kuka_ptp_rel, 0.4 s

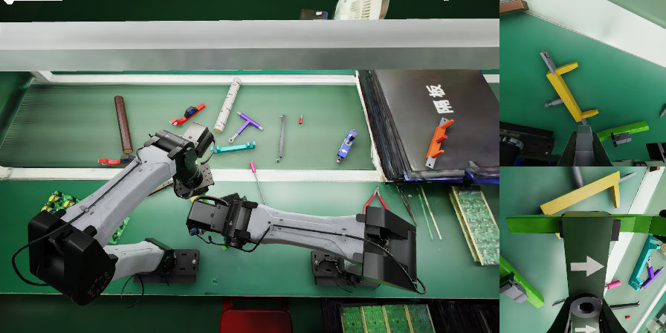R joints 76 100 72 -48 22 -37, 147 71 108, 41 14 -90, 85 31 43, 26. L joints -25 83 60 -71 5 -45, 195 162 115, -9 -5 -99, 34 -94 2, 14. Camera 3 5 773, 38 2 -92, 1 -100 -2

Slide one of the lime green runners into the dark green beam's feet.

R: PTP_REL {A1 0.01, A2 0.04, A3 0.05, A4 -0.01, A5 -0.01, A6 0.01}
R: GRIP(0.0)
L: PTP_REL {A1 0.08, A2 -0.24, A3 1.14, A4 -2.79, A5 0.09, A6 0.11}
L: GRIP(27.5)
